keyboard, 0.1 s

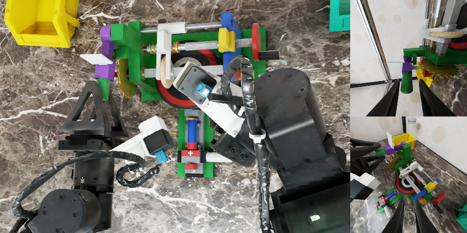R -113 515 67, -66 58 49, 59 0 81, 22. L -294 524 77, -1 11 99, -4 99 -11, 39. Camera 692, -31 95 8, 95 32 0

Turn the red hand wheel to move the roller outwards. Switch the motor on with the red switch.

-
